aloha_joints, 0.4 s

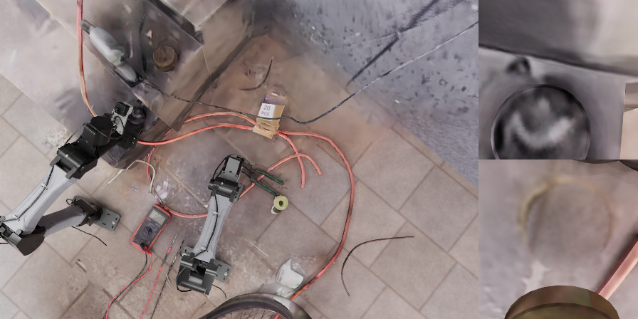R joints 6 99 75 -65 0 8, 308 -200 92, 0 0 -100, -2 -100 0, 61. L joints -12 79 71 -40 -5 -5, 376 176 223, 66 -5 -75, -10 -100 -2, 77. Camera 339 -234 1205, 7 3 -100, 41 -91 0
[-0.215, 1.371, 1.233, -0.706, -0.083, -0.081, 0.84, 0.112, 1.723, 1.301, -1.134, 0.008, 0.134, 0.66]

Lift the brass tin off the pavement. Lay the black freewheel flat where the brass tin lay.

[-0.255, 1.407, 1.230, -0.583, -0.260, -0.240, 0.84, 0.112, 1.723, 1.301, -1.134, 0.008, 0.134, 0.46]
